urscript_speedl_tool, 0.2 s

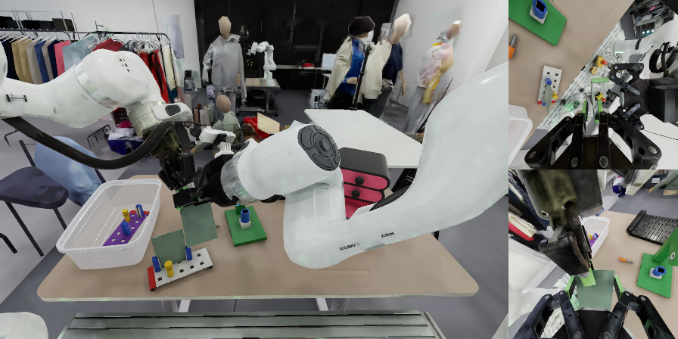R -131 335 424, -65 62 44, 71 29 64, 80. L -143 323 426, 45 77 -44, 65 -63 -43, 25. Camera 589, 1 50 86, 100 -2 0

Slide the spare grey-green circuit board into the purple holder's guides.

speedl(in_tool([0.000, 0.000, 0.000, 0.00, 0.00, 0.00]), a=5) # right
rq_move(135) # right
speedl(in_tool([0.001, 0.001, 0.001, 0.00, 0.00, 0.00]), a=5) # left
rq_move(255) # left
